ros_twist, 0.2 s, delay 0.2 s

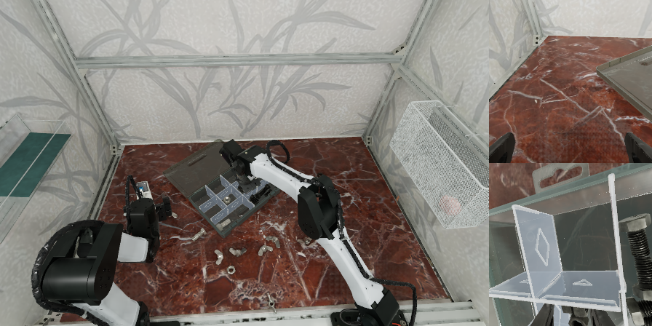R 471 2 48, 42 -6 -90, -81 -48 -34, 30. L 384 342 81, 90 27 -35, 27 -96 -7, 93. Camera -120 36 816, 67 -3 -74, -5 -100 0

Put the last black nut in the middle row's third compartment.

right_twist: {linear: {x: 0.006, y: -0.062, z: 0.080}, angular: {x: -0.07, y: 0.04, z: 0.06}}
right_gripper: {position: 0.030}
left_twist: {linear: {x: 0.000, y: 0.000, z: 0.000}, angular: {x: 0.00, y: 0.00, z: 0.00}}
left_gripper: {position: 0.093}
